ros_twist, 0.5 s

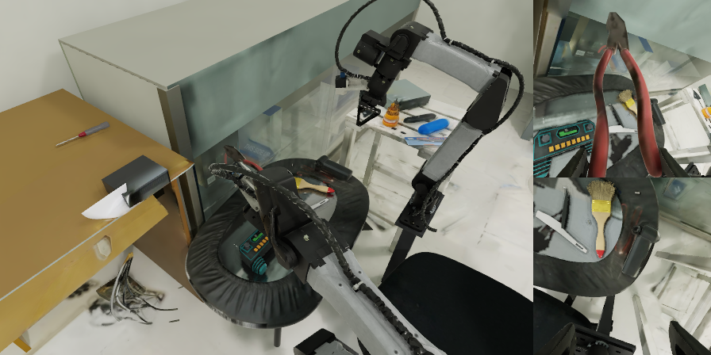R 247 -284 271, 26 12 -96, 40 -92 0, 72. L 253 157 297, 68 -61 -40, -33 -75 57, 53. Camera -56 551 795, 46 -58 -67, -79 -61 0

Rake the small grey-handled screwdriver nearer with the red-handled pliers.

right_twist: {linear: {x: 0.000, y: 0.000, z: 0.000}, angular: {x: 0.00, y: 0.00, z: 0.00}}
right_gripper: {position: 0.072}
left_twist: {linear: {x: 0.107, y: 0.089, z: 0.101}, angular: {x: -0.37, y: 0.17, z: 0.57}}
left_gripper: {position: 0.012}
